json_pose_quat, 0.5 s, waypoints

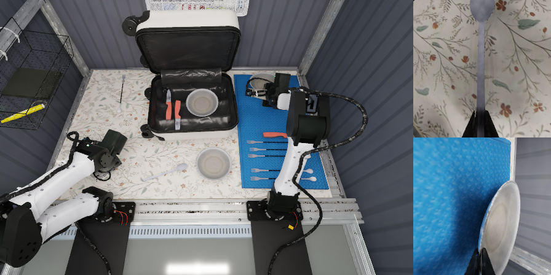R 534 -339 54, 77 5 -63, 63 -10 77, 4. L 157 336 52, 28 43 -86, 70 -70 -12, 9. Camera -179 -47 827, 52 -1 -86, -1 -100 1
{"right": {"position": [0.534, -0.339, 0.054], "rotation": [0.269, 0.662, 0.614, 0.334], "gripper": 0.004}, "left": {"position": [0.157, 0.336, 0.052], "rotation": [0.153, -0.897, -0.354, -0.214], "gripper": 0.009}}

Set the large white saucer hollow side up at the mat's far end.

{"right": {"position": [0.534, -0.339, 0.042], "rotation": [0.264, 0.668, 0.610, 0.334], "gripper": 0.000}, "left": {"position": [0.157, 0.335, 0.052], "rotation": [0.151, -0.896, -0.356, -0.216], "gripper": 0.000}}
